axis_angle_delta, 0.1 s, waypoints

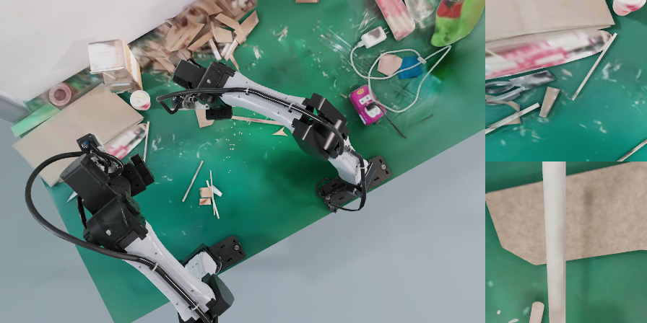R 353 1 72, 4 1 -100, 91 -42 3, 5. L 276 273 301, 46 1 -89, 0 -100 -1, 92. Camera 87 71 1225, 9 -5 -99, -48 -88 0

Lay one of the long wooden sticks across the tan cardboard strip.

right position: 0.2 1.3 -2.3; rotation: -0.11 0.26 0.96 8.7; gripper: 0.0
left position: 0.0 0.0 0.0
